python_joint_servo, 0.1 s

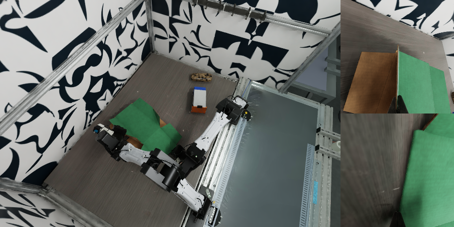R joints 75 139 105 -52 45 -10, 241 115 14, 69 -15 -71, 71 -6 70, 0. L joints -5 127 90 -3 39 -28, 555 149 99, 54 -67 -51, -18 -68 71, 3. Camera 127 384 944, 22 -45 -87, -90 -44 0
right.servo_j([1.303, 2.431, 1.833, -0.906, 0.794, -0.181])
right.gripper.move(0.000)
left.servo_j([-0.094, 2.210, 1.570, -0.056, 0.679, -0.486])
left.gripper.move(0.003)

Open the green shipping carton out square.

right.servo_j([1.303, 2.432, 1.836, -0.909, 0.795, -0.175])
left.servo_j([-0.081, 2.041, 1.473, -0.163, 0.687, -0.459])
left.gripper.move(0.000)
